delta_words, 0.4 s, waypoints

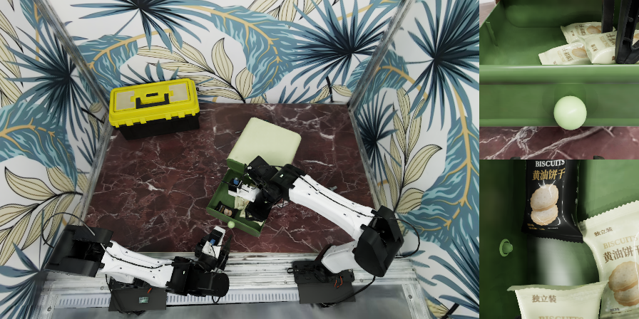R 46 823 281, -37 92 -10, 40 26 88, 36. L -47 856 213, 40 36 85, 90 1 -43, 44. Camera 962, 1 86 51, 100 -1 0

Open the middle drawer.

R left 5 down 19 near 5 tipnear 2 tipright 1 close 2 L right 6 up 6 near 2 cw 1 close 1
